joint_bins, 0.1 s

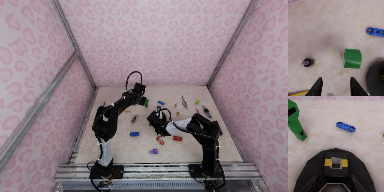R joints 51 113 56 10 45 35, 369 -37 51, 85 -7 -52, -6 -100 3, 46. L joints -25 114 90 -32 -2 -2, 468 91 120, 52 -21 -83, -38 -93 0, 44. Camera -133 67 872, 66 0 -75, -1 -100 -1

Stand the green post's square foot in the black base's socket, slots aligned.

128 128 128 128 128 128 124 127 131 130 127 129 129 121
